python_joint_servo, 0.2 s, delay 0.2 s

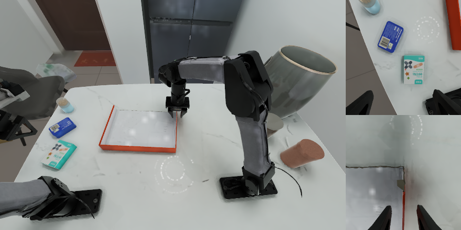R joints 34 125 99 -68 -2 40, 323 -82 42, -10 -2 -99, -11 -99 3, 38. L joints 42 74 69 -76 16 62, 201 434 180, 28 -11 -95, -35 -94 1, 86. Camera -65 -4 568, 59 -9 -80, -9 -99 4
right.servo_j([0.593, 2.180, 1.720, -1.192, -0.030, 0.699])
right.gripper.move(0.038)
left.servo_j([0.729, 1.297, 1.203, -1.330, 0.283, 1.077])
left.gripper.move(0.086)

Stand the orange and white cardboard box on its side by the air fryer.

right.servo_j([0.562, 2.305, 1.830, -1.295, -0.147, 0.667])
left.gripper.move(0.087)
